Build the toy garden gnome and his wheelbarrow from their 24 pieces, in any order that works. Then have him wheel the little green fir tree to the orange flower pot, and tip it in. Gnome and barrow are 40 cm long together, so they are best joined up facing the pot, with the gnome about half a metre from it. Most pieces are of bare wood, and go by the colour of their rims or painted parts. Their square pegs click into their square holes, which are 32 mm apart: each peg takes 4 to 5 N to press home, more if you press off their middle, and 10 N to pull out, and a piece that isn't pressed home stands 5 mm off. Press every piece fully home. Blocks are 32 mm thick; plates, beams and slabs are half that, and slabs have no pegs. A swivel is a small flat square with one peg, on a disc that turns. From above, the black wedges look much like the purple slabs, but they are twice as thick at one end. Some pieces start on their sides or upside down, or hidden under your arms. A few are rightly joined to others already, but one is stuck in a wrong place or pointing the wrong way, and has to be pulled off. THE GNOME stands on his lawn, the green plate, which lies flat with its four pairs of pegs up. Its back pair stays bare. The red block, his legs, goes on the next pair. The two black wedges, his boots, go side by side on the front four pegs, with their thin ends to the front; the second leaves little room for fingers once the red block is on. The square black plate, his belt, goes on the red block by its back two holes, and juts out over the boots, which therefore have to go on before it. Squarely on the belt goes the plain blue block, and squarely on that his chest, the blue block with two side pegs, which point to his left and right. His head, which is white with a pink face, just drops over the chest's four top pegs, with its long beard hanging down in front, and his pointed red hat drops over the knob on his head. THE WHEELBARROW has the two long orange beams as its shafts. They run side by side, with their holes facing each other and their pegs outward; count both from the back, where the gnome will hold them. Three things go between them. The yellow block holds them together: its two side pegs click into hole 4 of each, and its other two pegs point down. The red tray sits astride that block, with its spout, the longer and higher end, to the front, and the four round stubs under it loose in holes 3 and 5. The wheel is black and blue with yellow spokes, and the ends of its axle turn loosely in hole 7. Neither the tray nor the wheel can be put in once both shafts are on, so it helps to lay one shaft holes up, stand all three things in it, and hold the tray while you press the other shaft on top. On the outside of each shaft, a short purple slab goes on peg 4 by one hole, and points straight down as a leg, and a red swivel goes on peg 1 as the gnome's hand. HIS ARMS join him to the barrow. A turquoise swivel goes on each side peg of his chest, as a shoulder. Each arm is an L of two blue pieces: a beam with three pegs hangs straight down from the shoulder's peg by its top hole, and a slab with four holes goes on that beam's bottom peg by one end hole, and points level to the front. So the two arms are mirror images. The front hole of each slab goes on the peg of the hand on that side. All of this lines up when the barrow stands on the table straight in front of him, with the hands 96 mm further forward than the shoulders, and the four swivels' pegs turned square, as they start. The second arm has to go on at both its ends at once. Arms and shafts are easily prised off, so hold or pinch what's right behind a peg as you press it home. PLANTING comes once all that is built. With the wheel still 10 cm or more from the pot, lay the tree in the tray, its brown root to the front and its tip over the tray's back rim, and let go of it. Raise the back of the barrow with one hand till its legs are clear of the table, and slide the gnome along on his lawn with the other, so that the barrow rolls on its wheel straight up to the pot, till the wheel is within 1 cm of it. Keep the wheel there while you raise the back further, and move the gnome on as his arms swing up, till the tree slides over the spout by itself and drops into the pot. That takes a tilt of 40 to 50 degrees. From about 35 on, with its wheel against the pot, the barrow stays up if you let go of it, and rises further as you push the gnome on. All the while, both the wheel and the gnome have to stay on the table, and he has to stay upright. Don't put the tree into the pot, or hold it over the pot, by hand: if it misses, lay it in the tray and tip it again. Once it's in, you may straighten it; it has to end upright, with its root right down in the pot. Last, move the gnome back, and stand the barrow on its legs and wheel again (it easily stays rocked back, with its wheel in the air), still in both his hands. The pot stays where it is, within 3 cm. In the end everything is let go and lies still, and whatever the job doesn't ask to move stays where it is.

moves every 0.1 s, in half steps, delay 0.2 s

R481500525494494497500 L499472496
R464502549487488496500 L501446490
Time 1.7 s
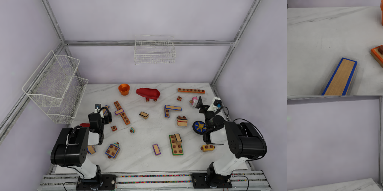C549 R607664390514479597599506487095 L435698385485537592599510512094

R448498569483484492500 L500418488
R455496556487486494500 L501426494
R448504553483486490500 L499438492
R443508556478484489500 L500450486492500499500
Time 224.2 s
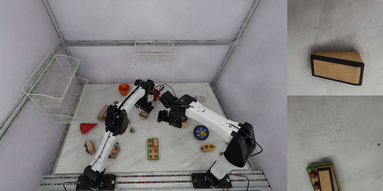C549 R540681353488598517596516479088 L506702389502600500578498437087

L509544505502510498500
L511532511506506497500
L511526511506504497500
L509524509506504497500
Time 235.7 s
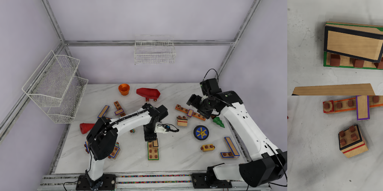C549 R577660365490589545580534451088 L514698339499600497507497400063

R496494501 L502516488500508498490
R496492501 L503520492500506498490
R498494500 L503524490500506498490
R498494500 L505524489500506498490
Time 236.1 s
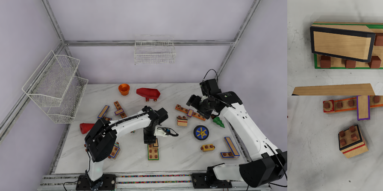C549 R577660365490589545581533452088 L514700337499600497502497400063

R498494498 L507524489500506498490
R498494498 L505518491
R498494498 L503514494
R498494500 L503510494
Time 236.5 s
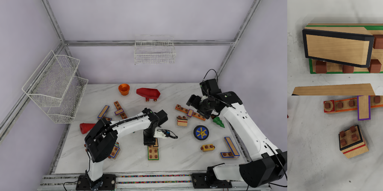C549 R577660366490589545581534452088 L514703336499600497500497400063

R498496500 L503508496
R498496500 L501508494
R498494498 L501508494
R498494498 L501508494
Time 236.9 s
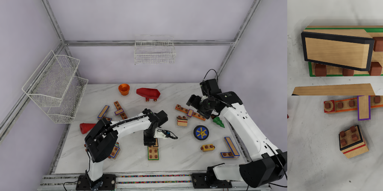C549 R577660365490589545581534452088 L514703336500600498499498400063

R498496498 L499508494
R498496498 L499508494
R498494498 L499508494
R498494500 L499508494
R498494500 L499508494
R498494500 L501506494
R498494500 L501504496
R498494500 L501502496
R498494500
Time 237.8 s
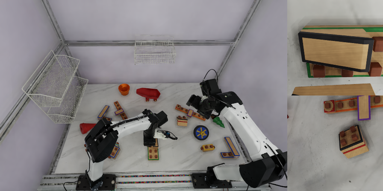C549 R577660365490589545581534452088 L514704336500600497499497400063

R498496500
hold
hold
hold
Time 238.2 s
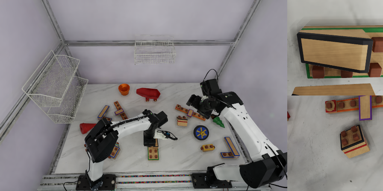C549 R577660365489588546581535453088 L514704336500600497498497400063

hold
L498506502
L497512506
L497520506
L499524506
L501526504
L501526504
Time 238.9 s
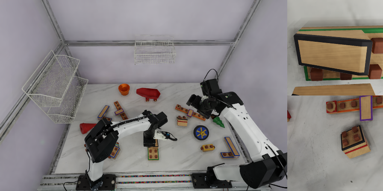C549 R577659366489588546581535453088 L514705335500600497497497400063

L504522501
L506518499
L504516501
L500516502
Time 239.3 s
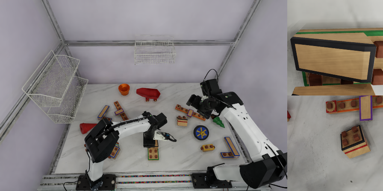C549 R577660366489588546581535453088 L514707335501600498497498400063

L504518501
L510520501
L510520501
L508520501
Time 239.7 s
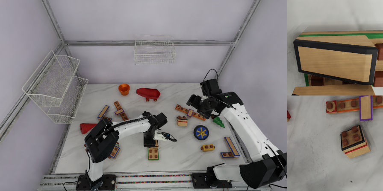C549 R577660366489588546581535453088 L515707336502600499497499400063

L506516503
L507514505
L507514505
L507514505
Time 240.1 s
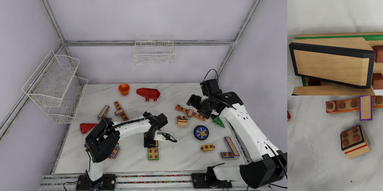C549 R577660366489588546581535453088 L515708335501600498496498400063

L507514505
L507514505
L504512503
L502506502
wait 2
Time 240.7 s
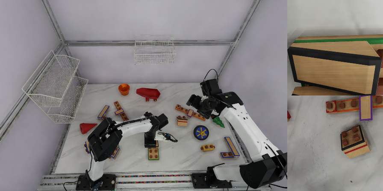C549 R577660366489588546581535453088 L515710335500600497497497400063

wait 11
L502506502
L504512501
L504510501
L504506499
hold
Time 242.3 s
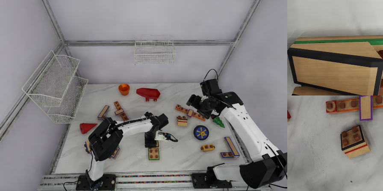C549 R577660366489588546581535453088 L516710336500600497498497400063

hold
L502504500500498500490
L500508498
L500510498
L498510496498500502490
L498510496
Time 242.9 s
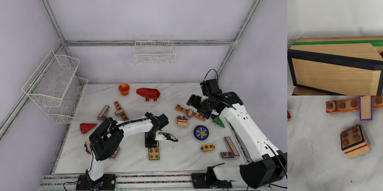C549 R577660366489588546581535453088 L516711336500600497499497400063

L496510497
L496508497
L496504497
L496502497
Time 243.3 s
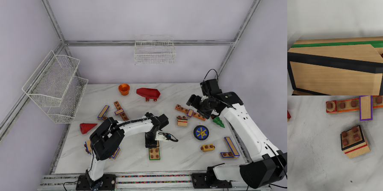C549 R577660366489588546581535453088 L516712336500600496499496400063

L496502497
L496502497
L496502497
L496502497
L496502497
L496502497
L496502497
L496502497
L496502497
L496502497
L496502497
L496502497
L496502499
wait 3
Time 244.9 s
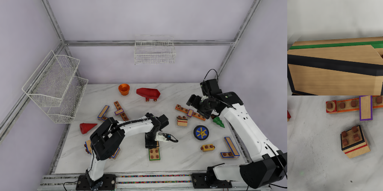C549 R577660366489588546581535453088 L516712335499600496499496400063

L489514495499500504490
L483526490495500509490
L478536485493500511490
L473542481492500513490
L469548480490500515490
L469544480490500515490
L469544478488500516490
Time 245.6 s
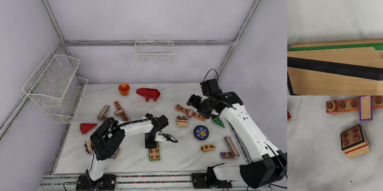C549 R577660366489588546581535453088 L516713335500600496499496400063

L464550474488500518490
L462554473486500520490
L460558471484500520490
L456564469485500522490
L456564469483500522490
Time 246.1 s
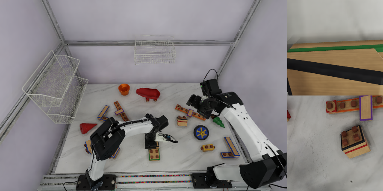C549 R577660366489588546581535453088 L516714335500600497499497400063

L458564469485500522490
L460562471484500520490
L458562471485500522490
L460560471484500520490
L460562471484500520490
L460562471484500520490
L460562471484500520490
L460560471484500520490
R497520510489492493500 L469546478488500516490
R495540521478484489500 L480530484491500511490
R493558527468476484500 L489516491495500507490
R494566529463472483500 L496504497498500502490
R497566521462470485500 L496504497498500502514
R498564516462468487500 L496504497498500502507
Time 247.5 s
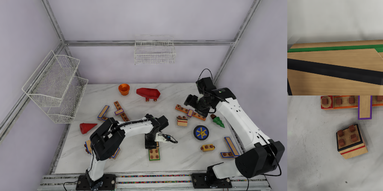C549 R576666369491593537585526455088 L516714335500600497499497400063

R497566510460468489500 L496506497498500502506
R499568506458466489500 L498504498
R502572504457468491500
R504574499457468493500
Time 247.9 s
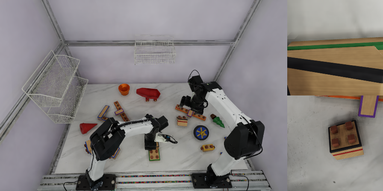C549 R574677374494598518593513465088 L515714335499600497499497400070

R505576495455468496500 L502488502
R507570491455470498500 L502478502
R506550487464476499500 L502474502
R508542481470482500500 L507462505
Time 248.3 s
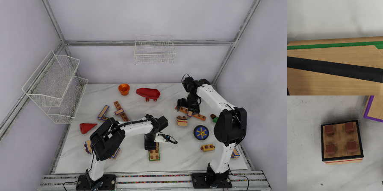C549 R573688376497600499597503477088 L515714334498600496499496400070

R507534479476488501500 L509454507
R508534481478490501500 L511448507
R506534483478492501500 L509450507503500494500
R506532483480494501500 L509452505503500494500
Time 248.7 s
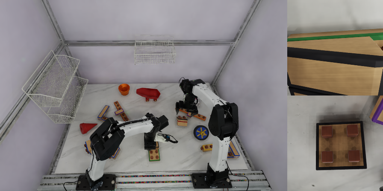C549 R573695376498599488599500485088 L514711334496600495499495400070

R506528485480496501500 L509452507505500493500
R506524485482496500500 L511450509505500491500
R506524485482496500500 L513448508507500489500
R508524485482496500500 L513448508507500489500
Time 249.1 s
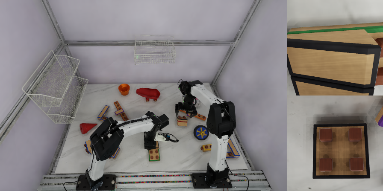C549 R573699376498599484599500488088 L514709334494600494499494400070

R506520485484498500500 L513452508507500489500
R506514485486498502500 L513458510507500489500
R506510487486500502500 L513464508505500489500
R506508487486500502500 L513466508505500489500
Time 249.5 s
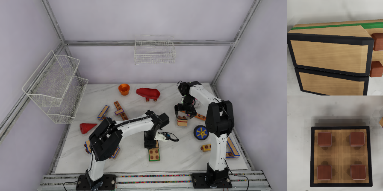C549 R573701375499598481599499490088 L514706334494600494499494400070

R506508487488500500500 L515466510507500489500
R506508487488500500500 L515466510507500489500
R506508485488500500500 L515466510507500489500
R506508485488500500500 L515466510507500489500
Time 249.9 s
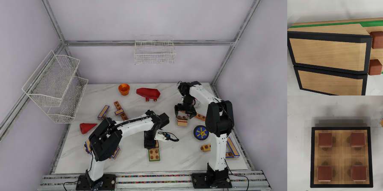C549 R573702375499598481599499490088 L513706333494600493499493400070

R506508485488500500500 L516468512507500489500
R506508485488500500500 L516468512507500489500
R506508487488500500500 L513470510507500489500
R506506487488500500500 L511476507505500491500
R505504489490500501500 L509480507503500494500
R505500493494500501500 L509482507503500494500
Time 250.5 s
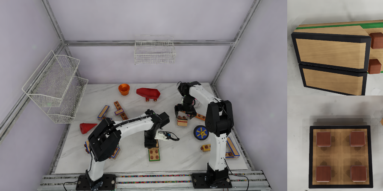C549 R574702375499598479599499490088 L514704334495600495499495400070

R503498494 L509482507503500494500
R503498496 L509482507503500494500
R503498496 L509482507503500494500
R503498496 L509482507503500494500
R503498496 L509482507503500494500
R503498496 L511482507503500494500
R501500496 L509484505503500494500
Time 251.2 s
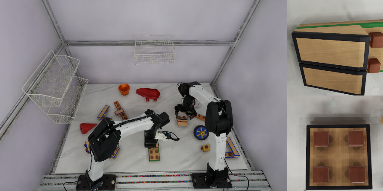C549 R574703374499597477599499490088 L514704334496600495499495400070

R499502496 L504488503
R499502496 L502492502
L502494502
L502496502
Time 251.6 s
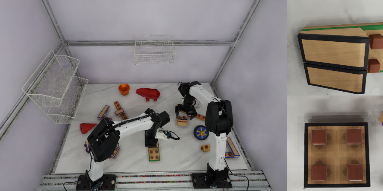C549 R574702374499597476599499490088 L515703335497600496499496400070

L502496502
R497522494496500502500 L502496502
R497540492 L502496502
R497546490 L502496502
R495550491 L502496502
R494544497
R492540499
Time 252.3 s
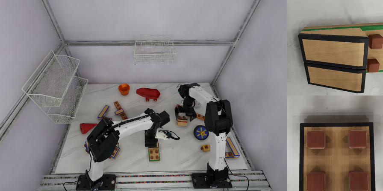C549 R574706372498596473599499490088 L515702335498600496499496400070

R492536501
R494528501
R496526501
R496526499
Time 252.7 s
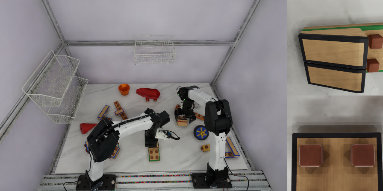C549 R574711372498596474599499490088 L515702335498600496499496400070

R497530494
R497530494
R495526495
R496518499
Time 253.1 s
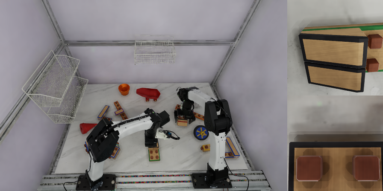C549 R574713372498597474599500490088 L515702335498600496499496400070

R496514499
R496512497
R496512497
R496512497
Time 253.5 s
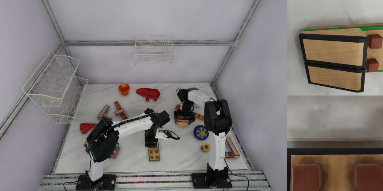C549 R574714372498597475599500490088 L515702335498600496499496400070

R497512494
R497512494
R496512497
R497510494
R496510497
R496510497
R496510497
R498510496
R498510496
R497510494
R497510494
R497508494
R498508496
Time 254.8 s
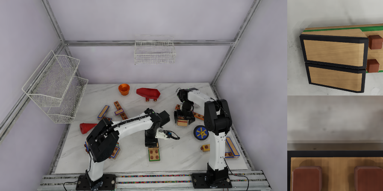C549 R574715372498597475599500490088 L516702335498600496499496400070

R498508496
R496508497
R498508496
R498508496
R496508497
R498508496
R498508496
R498508496
R498508496
R498508496
R498506496
R498504496
R496502499
R496500499
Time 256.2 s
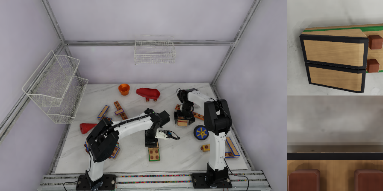C549 R574715371498597474599500490088 L516702335498600496499496400070

hold
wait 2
R498500498498500500460
R498500498498500500460
R500500500498500500460
